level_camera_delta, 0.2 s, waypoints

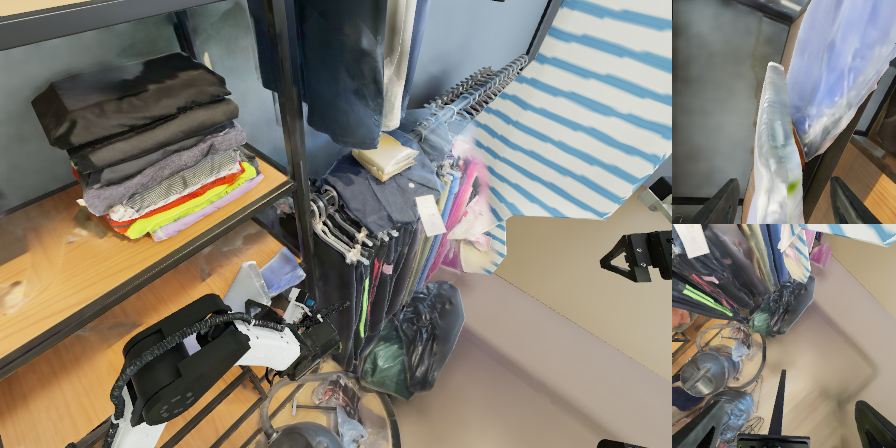R 484 412 283, -3 89 46, 100 2 5, 94. L -189 691 339, -62 16 77, 34 94 8, 64. Camera 727, 0 75 66, 100 0 0

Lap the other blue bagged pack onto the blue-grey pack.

R500500500500500500501 L504500495500500500501
